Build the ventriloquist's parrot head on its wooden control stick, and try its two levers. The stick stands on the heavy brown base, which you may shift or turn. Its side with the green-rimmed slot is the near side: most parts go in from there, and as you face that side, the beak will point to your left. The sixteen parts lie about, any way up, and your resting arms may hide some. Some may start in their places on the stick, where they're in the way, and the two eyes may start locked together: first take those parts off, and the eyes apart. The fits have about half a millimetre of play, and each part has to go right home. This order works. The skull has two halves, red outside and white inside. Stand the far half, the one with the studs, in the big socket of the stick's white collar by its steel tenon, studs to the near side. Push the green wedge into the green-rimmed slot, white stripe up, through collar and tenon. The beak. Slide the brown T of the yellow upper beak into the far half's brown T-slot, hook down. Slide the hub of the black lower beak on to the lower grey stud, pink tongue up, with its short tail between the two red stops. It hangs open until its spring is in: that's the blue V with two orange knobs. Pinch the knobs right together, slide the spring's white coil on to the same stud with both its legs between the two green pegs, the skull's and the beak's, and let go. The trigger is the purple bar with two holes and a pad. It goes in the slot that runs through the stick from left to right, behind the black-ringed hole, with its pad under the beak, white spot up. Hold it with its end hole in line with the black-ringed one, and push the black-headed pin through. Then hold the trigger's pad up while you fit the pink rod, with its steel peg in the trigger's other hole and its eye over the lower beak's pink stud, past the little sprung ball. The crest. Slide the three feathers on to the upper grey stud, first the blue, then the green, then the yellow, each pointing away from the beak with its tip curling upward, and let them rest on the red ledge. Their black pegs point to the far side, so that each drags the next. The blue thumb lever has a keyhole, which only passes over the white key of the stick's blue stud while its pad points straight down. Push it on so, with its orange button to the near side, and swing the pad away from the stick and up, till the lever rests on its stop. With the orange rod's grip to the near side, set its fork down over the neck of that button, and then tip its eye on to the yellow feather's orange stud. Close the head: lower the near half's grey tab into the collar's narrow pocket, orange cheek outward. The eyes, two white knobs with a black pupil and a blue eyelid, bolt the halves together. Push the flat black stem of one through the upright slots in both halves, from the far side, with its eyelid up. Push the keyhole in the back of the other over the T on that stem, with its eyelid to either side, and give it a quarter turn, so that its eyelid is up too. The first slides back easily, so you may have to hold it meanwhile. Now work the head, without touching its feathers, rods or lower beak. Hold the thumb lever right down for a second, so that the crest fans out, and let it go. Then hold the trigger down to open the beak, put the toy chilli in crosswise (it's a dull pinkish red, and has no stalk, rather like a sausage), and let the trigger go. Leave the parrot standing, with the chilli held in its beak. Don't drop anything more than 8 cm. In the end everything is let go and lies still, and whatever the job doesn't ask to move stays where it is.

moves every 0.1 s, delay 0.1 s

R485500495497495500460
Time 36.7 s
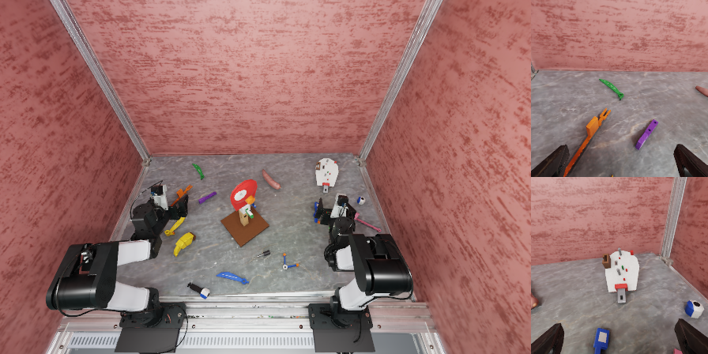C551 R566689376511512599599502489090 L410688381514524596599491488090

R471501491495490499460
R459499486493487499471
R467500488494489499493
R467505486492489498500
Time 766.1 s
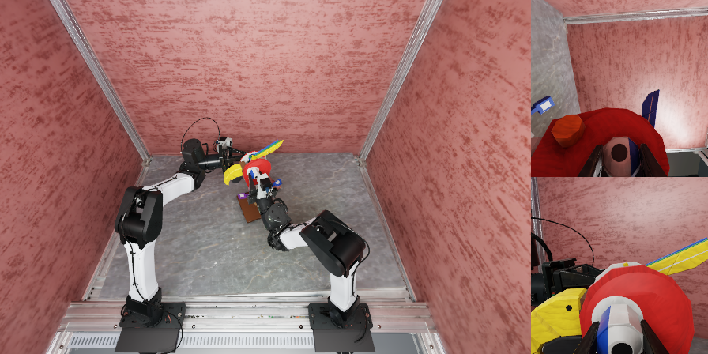C551 R489655383466469589593502536030 L483654401599498516499400494030

R500500501496500509490 L502500495
R499500501495500511490 L502500495
R499500501493500515490 L502500495
R499499501492501518490 L502500495
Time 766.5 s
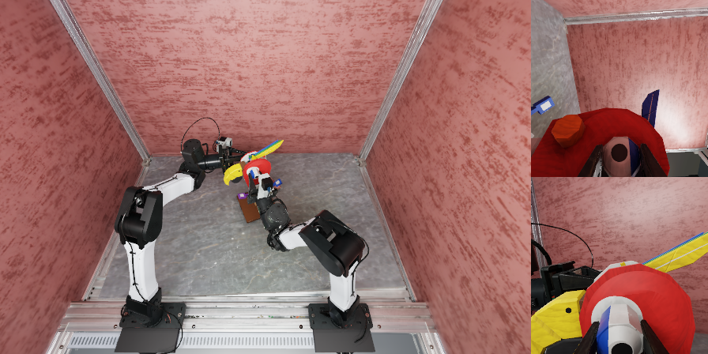C551 R489656383467469589593507537030 L483654401599498516499400494030

R500499501491500521490 L502500495
R500499502490500524490 L502500495
R500499502489500526490 L502500495
R500500501489500527490 L502500496
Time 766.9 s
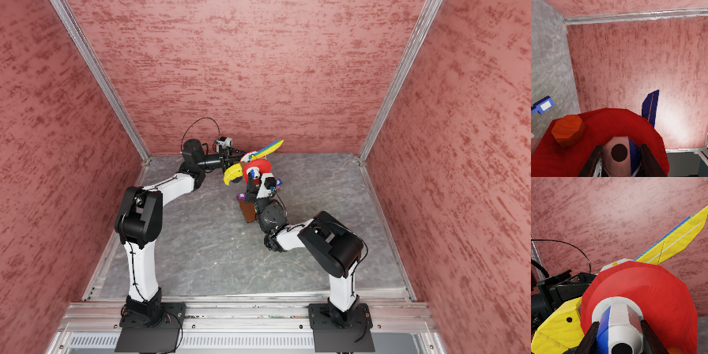C551 R489656383474471592590526534030 L483654401599498516499400494030

R500500501488500527490 L502501496
R500500501488499527490 L502500495
R500500501488499526490 L502500495
R500500501488499526490 L502500495
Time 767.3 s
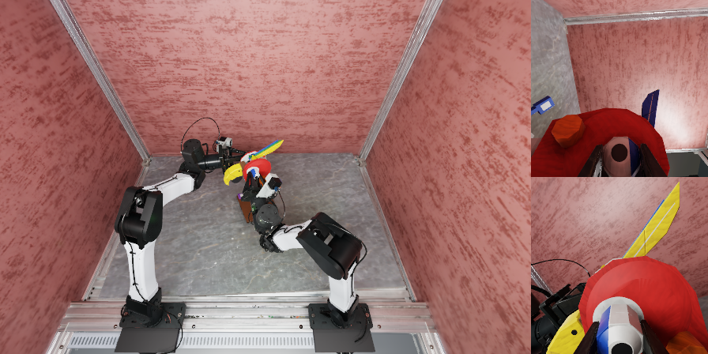C551 R488655383482474595578555530030 L483654401599498517499400494030

R500500501487499525490 L502500495
R500500501487499525490 L502500495
R500500501487499525490 L502500495500503500490
R500500501488499525490 L502500495500503500490
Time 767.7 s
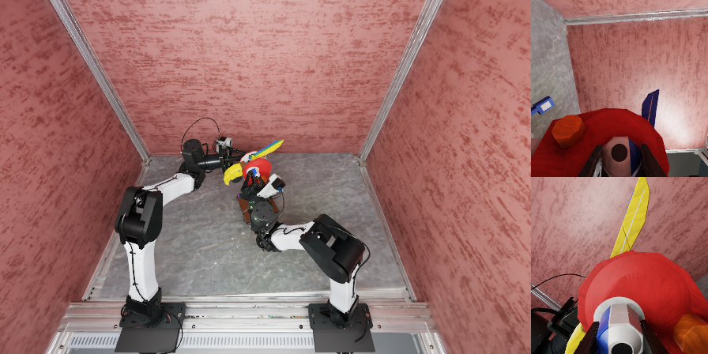C551 R488655383488480597563574524030 L482654401599498517499400494030

R500500501488499526490 L502500495500503500490
R500500501488499526490 L502500495500503500490
R500500501488498525490 L502500495501503500490
R500500501488498525490 L502500495501503500490
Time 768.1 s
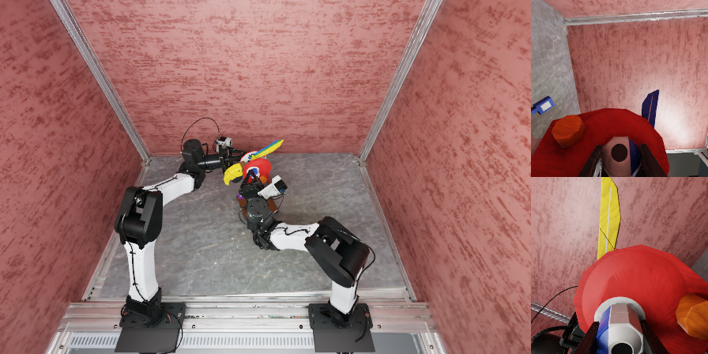C551 R488655383493488599539591513030 L482655402599498517499400494030

R500500501488498525490 L502500495501503500490
R500500501488498526490 L502500495501503500490
R500500501489498522490 L502500495501503500490
R500501501491498518490 L502500495501503500490
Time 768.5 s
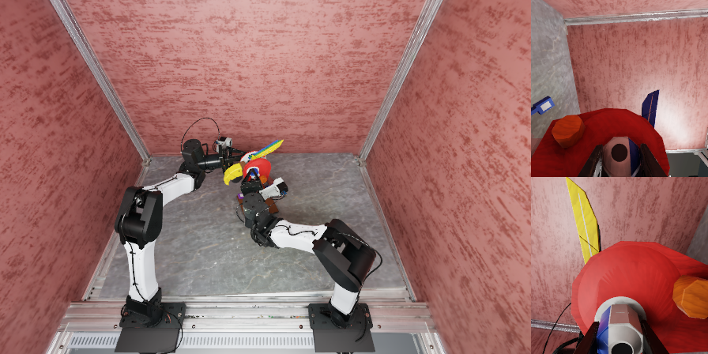C551 R488655383495497600515599503030 L482655402599498517499400494030

R500501501493498514490 L502500495501503500490
R501501501494498512490 L502500495501503500490
R501501501496498508490 L502500495501503500490
R501501501497498505490 L502500495501503500490
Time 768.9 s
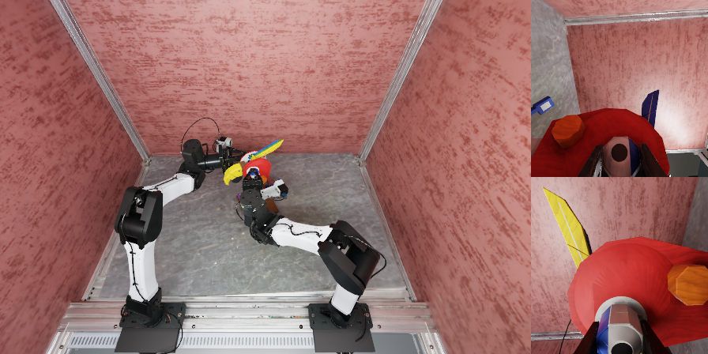C551 R488654383495502600501600498030 L482655402599498517499400494030

R501501501498498502490 L502500495501503500490
R501501501498498500490 L502500495501503500490
R501501501498498499490 L502500495501503500490
R501501501498498499490 L502500495501503500490
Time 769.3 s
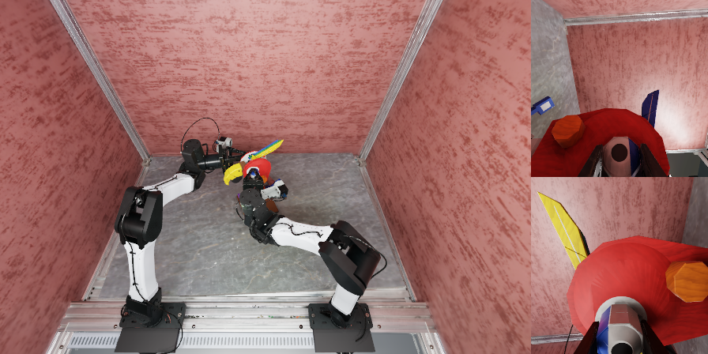C551 R488654383495503600497600497030 L482654402599498517499400494030

R500501501498498499490 L502500495501503500490
L502500495501503500490
R500500500 L501500496
R500499499 L501501497500502500490
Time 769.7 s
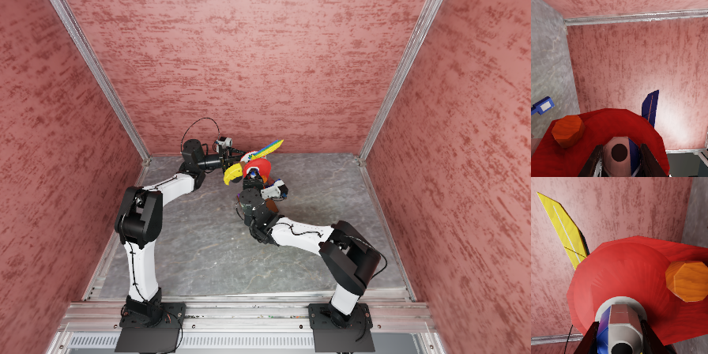C551 R488654383495503600497600496030 L482654402599498517499400494030

R500498499499499499490 L500501499
R500497498 L499501500500501500490
R500497498
R500497498
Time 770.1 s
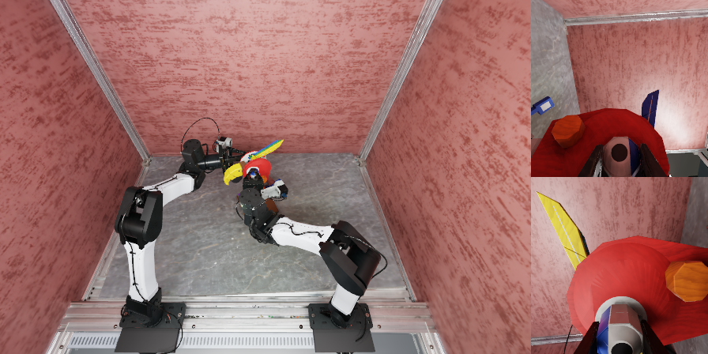C551 R488654383495504600497600496030 L482654402599498517499400494030

R500497498
R500497498
R500497498
R500497498
R500497498
R500497498
R500497498500499499515 L500501500500501500515
R500497498500499499515 L500501500500501500515
R500497498500499500514 L500501500500501500514
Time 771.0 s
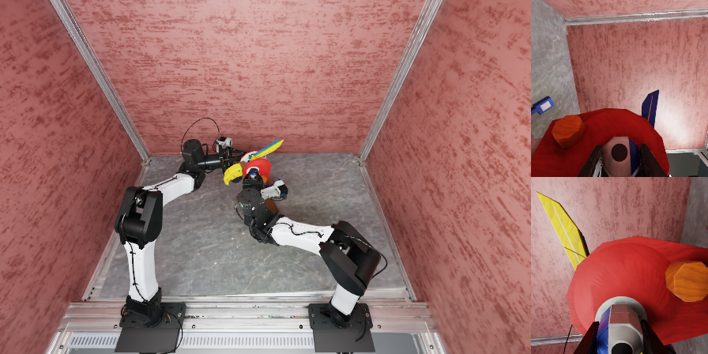C551 R488654383495504600497600496030 L482654401599498517499400494030

R500497498 L499502507499496500500
R500497498 L499502508498496500500
R501497499 L499502507498496500500
R501496499 L499503507498496500500
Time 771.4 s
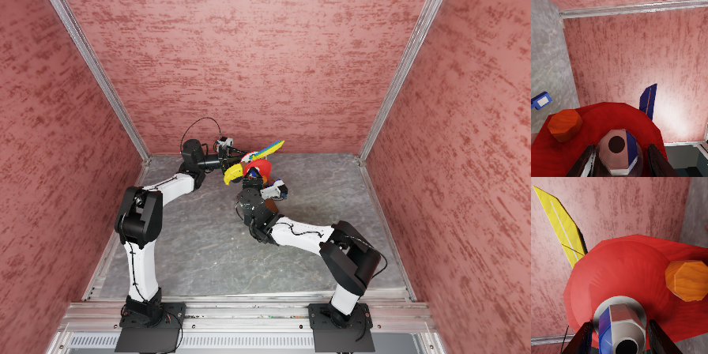C551 R488655383495505600498600495044 L483654399599498512498400492044

R501496498 L500502507499496500500
R502496489 L491502504499498500500
R503496480 L483502501500501500500
R503498482 L485502499
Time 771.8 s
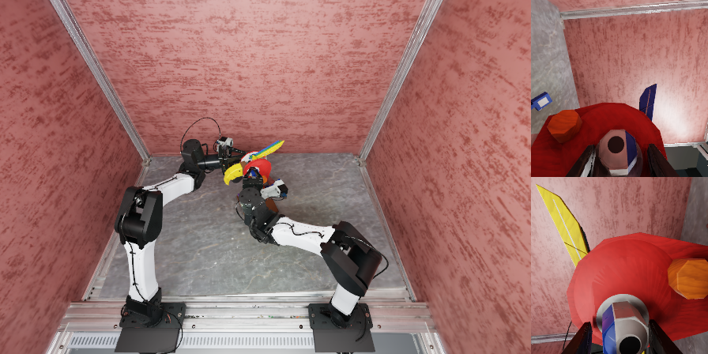C551 R487654383494505600497600495044 L483654400599497513498400493044

R503504479 L481502502500500501500
R503506480 L481503503
R504506479 L482504502499499501500
R504504484 L486503501
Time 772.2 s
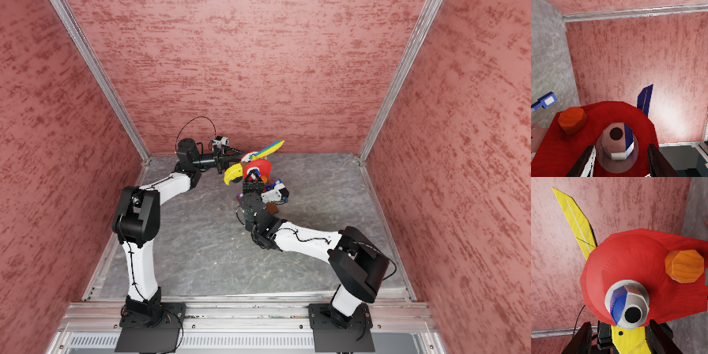C551 R487652377492504600497600496044 L477654401599498514498400493044

R505505491 L488503501
R504508495499503499500 L490503500
R504509496 L489504501
R503509496 L487503502
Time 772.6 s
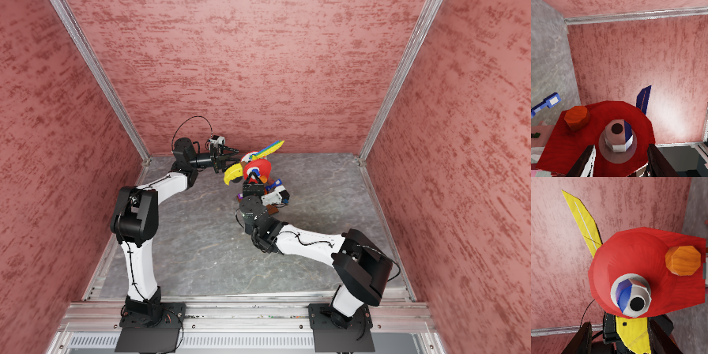C551 R488651375493503600496600497044 L474654402599498514499400493044

R503509496 L487503503499499500500
R502507497 L488503503
R501503498 L491503502
L494503501
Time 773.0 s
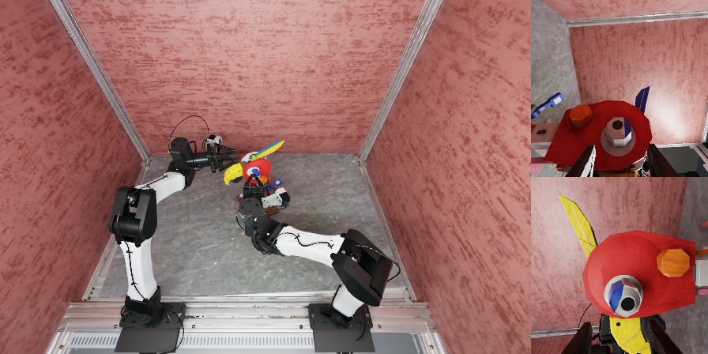C551 R488653374494504600497600496044 L472654403599498515499400493044

L496504500
L497503500
L497503500
L497504500
L497504501
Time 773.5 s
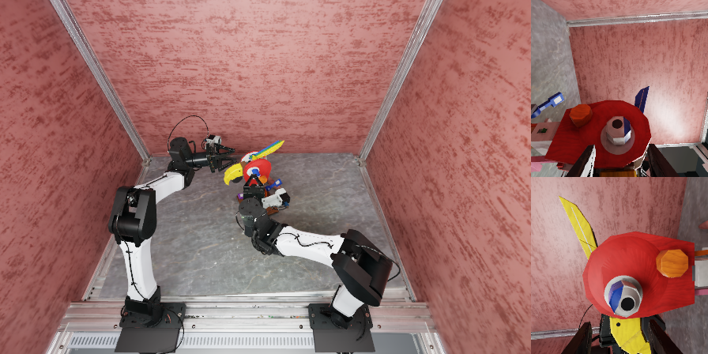C551 R489653374495504600497600496044 L471654403599498515499400494044

L497504501
L499504500
L500504500
L500505500
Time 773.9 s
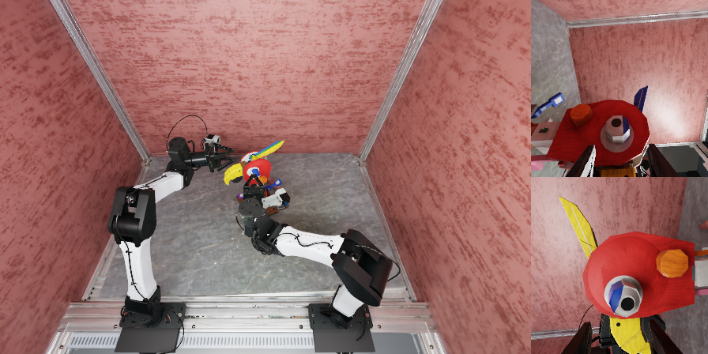C551 R489653374495504600497600496044 L470654403599497515499400493044

L500504500
L501503500
L501502501
L500502501
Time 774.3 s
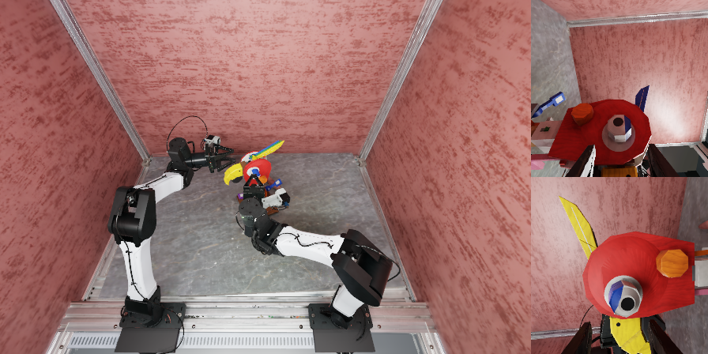C551 R489653374495504600497600496044 L470654403599498515499400493044

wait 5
R504515499499498499460
R509529497498497498460
R510534497498496498477
R511531498499496500500
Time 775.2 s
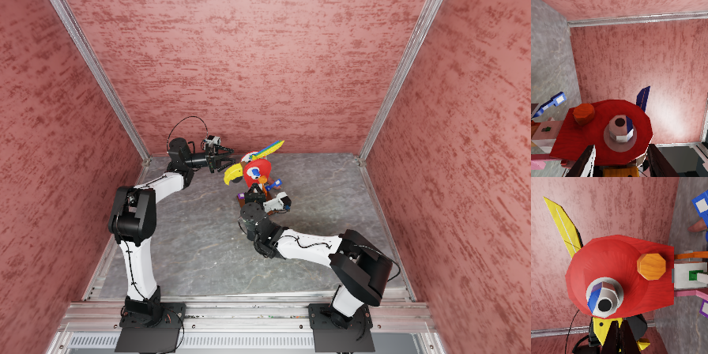C551 R490661372493507599502600493000 L470655403599498515499400494044

R510527500500495502500
R510525501500496503500
R509525503500496503500
R506522504500496503500
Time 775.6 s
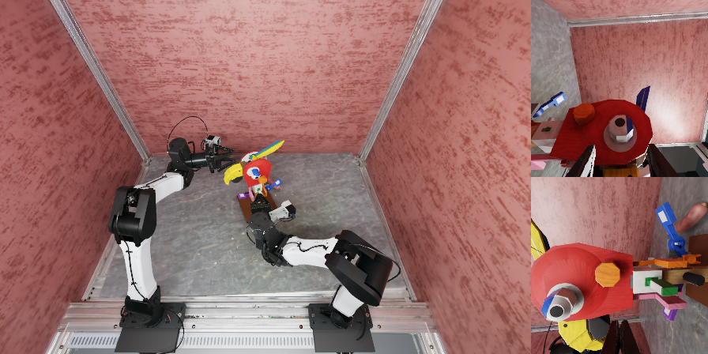C551 R494672370489511599504599490000 L470655403599498515499400494044

R505523505500497502500
R504519506500498502500
R502511505
R502508507501499502500
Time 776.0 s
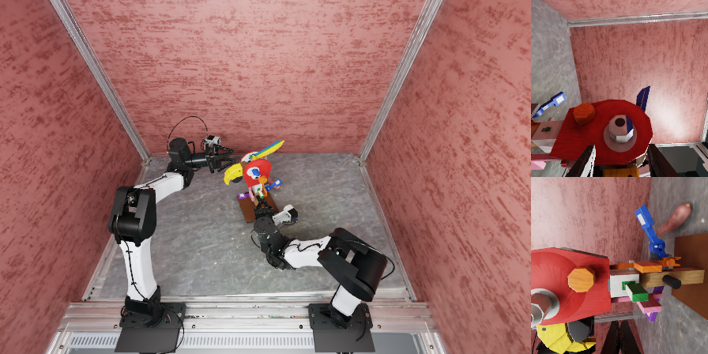C551 R496679370486513598505599488000 L470655403599498515499400494044

R502507508
R502510508500499501500
R502512508
R502511508
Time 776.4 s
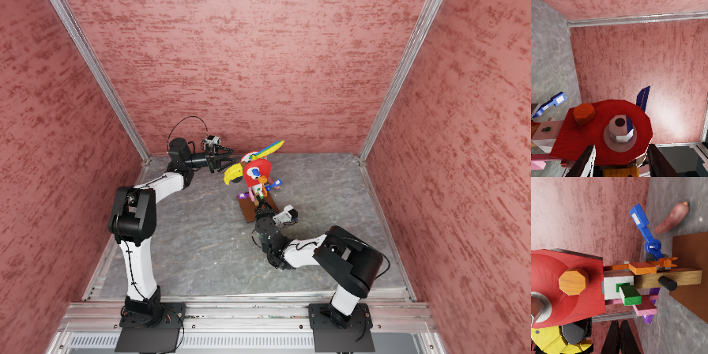C551 R496681371485512598504599488000 L470655403599498515499400494044

R502510508500499501500
R503509507
R503506506
R502504505
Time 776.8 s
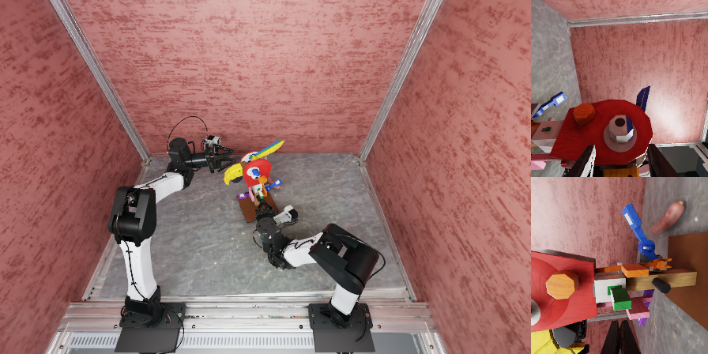C551 R496684372483513598505599487000 L470655403599498515499400494044

R502503505
R502503504
R502503504
R502503504
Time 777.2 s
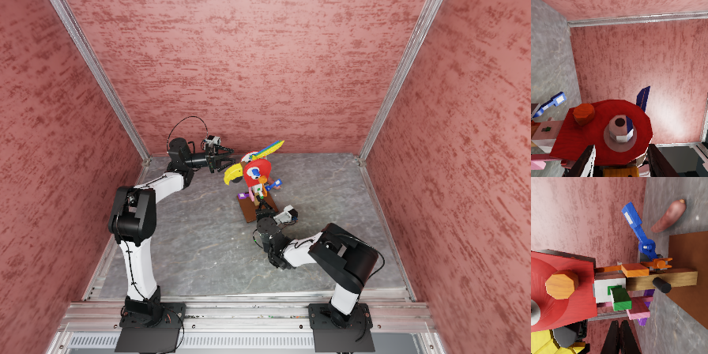C551 R496684372483513598504599488000 L470655403599498515499400494044

R502503504
R501501503
hold
hold
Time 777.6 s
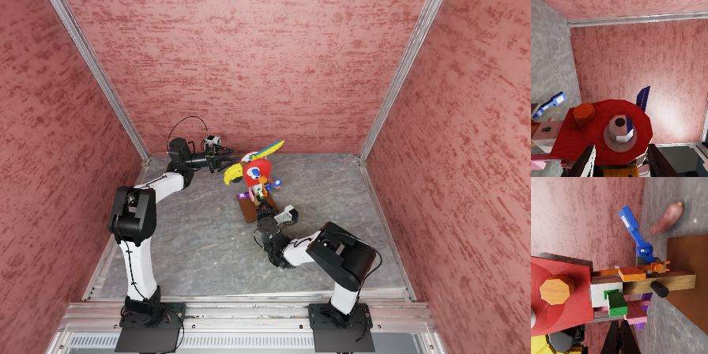C551 R497685373484513598504599488000 L470655403599498515499400494044

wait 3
R499500503
R498500506500499501500
R497500506
R495497508
